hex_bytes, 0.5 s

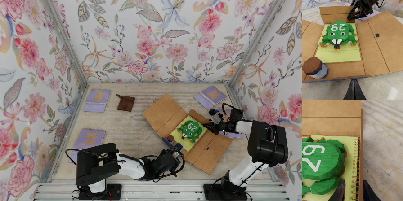R 347 829 501, -63 59 51, 65 4 76, 26. L 145 801 301, 67 46 59, 66 1 -75, 0. Camera 878, 1 77 64, 100 -1 0

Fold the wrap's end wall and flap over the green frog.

80A7CB7F97727F87FBB8D8F97E788B7E6823813FFF
